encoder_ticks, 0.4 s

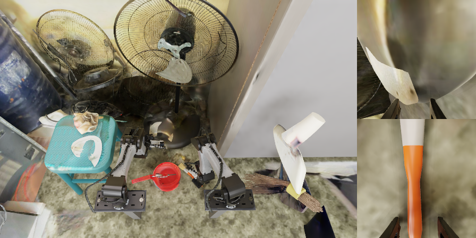R joints 19 199 71 48 -4 -25, 201 -147 15, 16 13 -98, 70 -72 1, 45. L joints -4 202 109 54 8 94, 489 168 66, 75 -20 -63, -62 12 -77, 36. Camera -171 0 1386, 52 -2 -85, -1 -100 1
2261,4309,2860,2599,2000,1761,45,2001,4348,3283,2661,2142,3121,36

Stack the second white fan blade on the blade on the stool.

2259,4310,2860,2585,1990,1766,46,1992,4359,3342,2601,2138,3114,36
